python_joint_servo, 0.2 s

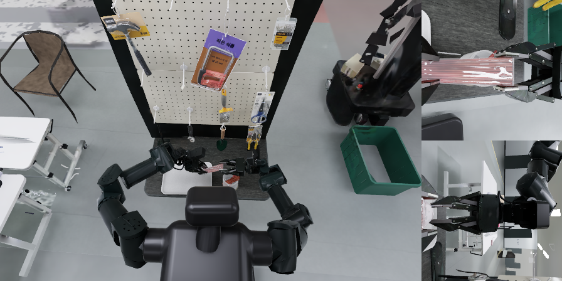R joints -23 -28 36 -70 -32 -11 68, 462 -47 228, 3 100 -9, 100 -3 1, 36. L joints -58 41 -79 -93 32 28 -45, 463 47 189, -1 -64 -77, -100 2 0, 25. Camera -160 -28 1394, 56 3 -83, 3 -100 -2
right.servo_j([-0.397, -0.484, 0.632, -1.228, -0.564, -0.184, 1.188])
right.gripper.move(0.036)
left.servo_j([-1.009, 0.720, -1.381, -1.618, 0.561, 0.487, -0.786])
left.gripper.move(0.025)

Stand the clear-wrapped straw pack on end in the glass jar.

right.servo_j([-0.397, -0.483, 0.632, -1.227, -0.563, -0.187, 1.188])
right.gripper.move(0.000)
left.servo_j([-1.008, 0.719, -1.381, -1.610, 0.560, 0.470, -0.794])
left.gripper.move(0.045)
